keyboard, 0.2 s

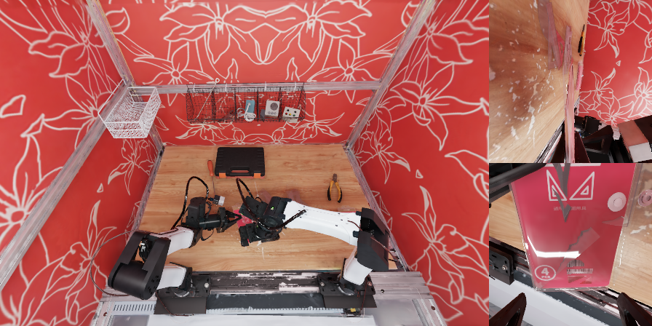R 25 775 259, -27 96 -9, 92 28 26, 93. L -39 788 357, 92 30 26, 29 -95 10, 8. Camera 897, -1 77 64, 100 2 0

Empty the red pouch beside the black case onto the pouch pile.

R> a1 f1 L> x8
